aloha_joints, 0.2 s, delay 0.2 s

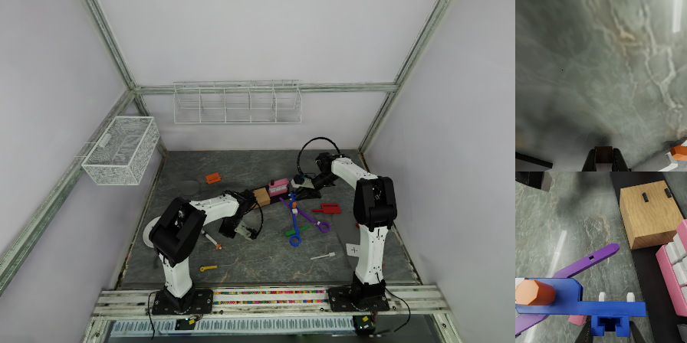R joints 8 124 97 -68 -46 -93, 382 -132 98, -15 70 -70, 99 16 -4, 26. L joints -36 106 63 -53 -15 74, 257 171 24, 6 25 -97, -94 33 3, 13. Camera -114 58 871, 64 -2 -77, -2 -100 1
[-0.622, 1.842, 1.099, -0.918, -0.255, 1.284, 0.14, 0.142, 2.161, 1.695, -1.178, -0.797, -1.617, 0.28]

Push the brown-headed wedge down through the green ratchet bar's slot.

[-0.652, 1.735, 1.157, -0.947, -0.139, 1.129, 0.00, 0.066, 1.959, 1.427, -0.929, -0.801, -1.448, 0.15]
